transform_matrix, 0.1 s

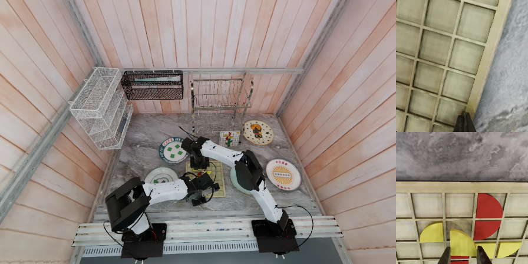R 306 34 33, 3 -4 -100, 2 -100 5, 24. L 154 39 19, 15 -24 -96, -96 -27 -9, 1. Camera -107 68 892, 62 -3 -78, -3 -100 1
right matrix: 0.999 0.021 0.032 0.306 0.022 -0.999 -0.044 0.034 0.031 0.045 -0.999 0.033; gripper: 0.024
left matrix: 0.235 -0.960 0.152 0.154 -0.934 -0.266 -0.237 0.039 0.268 -0.086 -0.960 0.019; gripper: 0.001

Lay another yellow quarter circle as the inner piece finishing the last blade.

right matrix: 0.999 0.023 0.026 0.304 0.024 -0.999 -0.049 0.033 0.025 0.049 -0.998 0.032; gripper: 0.013
left matrix: 0.242 -0.966 0.093 0.143 -0.954 -0.254 -0.160 0.057 0.178 -0.050 -0.983 0.001; gripper: 0.002
